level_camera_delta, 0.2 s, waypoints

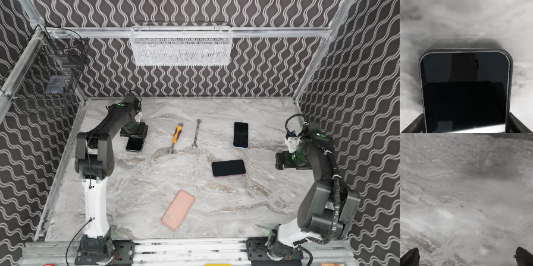R 376 832 398, 0 99 15, 100 0 2, 90. L -277 917 590, 0 98 19, 100 2 -7, 75. Camera 935, 2 83 55, 100 -2 0

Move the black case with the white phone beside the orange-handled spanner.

R500500500500500500501 L503503518507501498489
